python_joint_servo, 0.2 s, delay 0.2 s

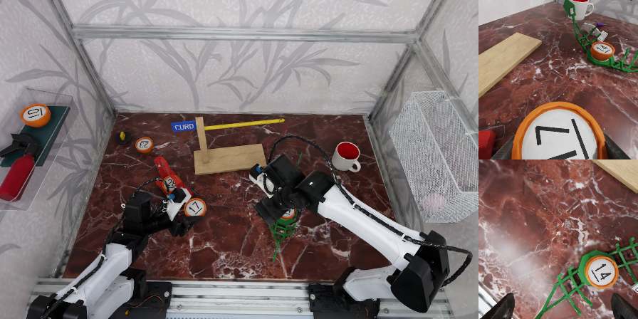R joints 45 78 68 -56 0 0, 225 -81 181, 30 29 -91, 71 -71 0, 87. L joints -10 50 12 6 40 18, 228 151 119, 51 -75 -41, -81 -58 5, 68. Camera -146 6 945, 57 0 -82, 2 -100 1
right.servo_j([0.787, 1.368, 1.185, -0.970, 0.000, -0.004])
right.gripper.move(0.087)
left.servo_j([-0.177, 0.873, 0.217, 0.101, 0.704, 0.319])
left.gripper.move(0.068)

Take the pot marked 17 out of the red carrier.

right.gripper.move(0.088)
left.servo_j([-0.342, 1.267, 0.201, 0.661, 0.510, 0.190])
left.gripper.move(0.057)
